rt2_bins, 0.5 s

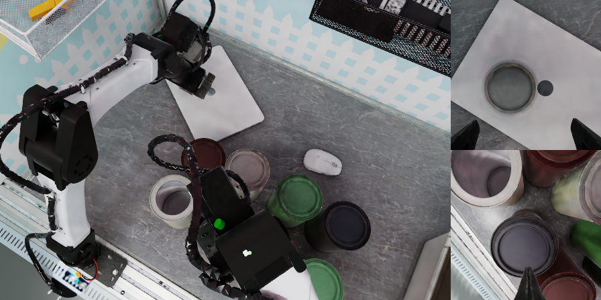R 194 31 193, 11 20 -97, 86 -51 -1, 0. L 514 304 89, 44 -2 -90, -5 -100 -1, 99. Camera 135 5 762, 33 17 -93, 48 -88 2

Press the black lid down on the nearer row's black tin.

0 128 128 128 128 128 128 255 139 137 110 128 127 135 0
